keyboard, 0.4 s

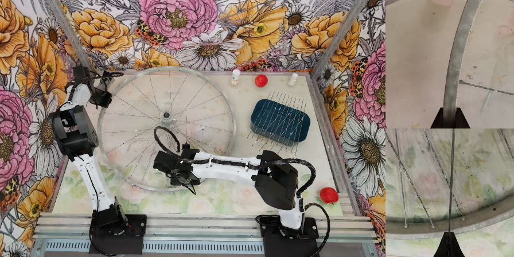R -33 863 284, -5 98 18, 100 5 1, 2. L -391 859 654, 13 88 46, 93 5 -37, 13. Camera 928, 0 86 51, 100 1 0

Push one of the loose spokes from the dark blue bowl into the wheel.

R> a1 f3 w49 i2 x2 L> x5
